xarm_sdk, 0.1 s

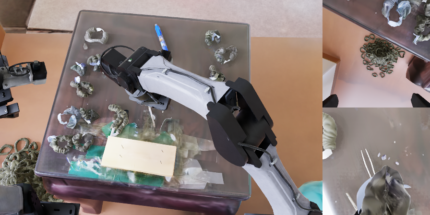R 328 20 46, 32 -25 -91, -32 -94 14, 30. L 253 372 159, 13 0 -99, -91 -39 -12, 92. Camera -88 -7 843, 44 3 -90, 5 -100 0
right.set_servo_cartesian([327.6, 20.0, 46.1, 171.2, -22.4, -15.7])
right.set_gripper_position(279)
left.set_servo_cartesian([252.5, 372.4, 158.5, -173.0, -2.7, -67.1])
left.set_gripper_position(848)

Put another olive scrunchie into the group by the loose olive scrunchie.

right.set_servo_cartesian([335.9, -6.0, 78.5, 179.7, -24.7, -16.8])
right.set_gripper_position(245)
left.set_servo_cartesian([252.4, 372.3, 158.5, -173.1, -2.7, -67.1])
left.set_gripper_position(850)
